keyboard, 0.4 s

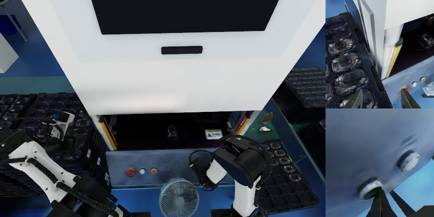R 251 908 300, 35 81 47, 84 -5 -54, 0. L -324 545 320, 34 57 75, 92 -2 -40, 48. Camera 1045, -1 77 63, 100 1 0

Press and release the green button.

R> d10 r33 s29 l1 z30
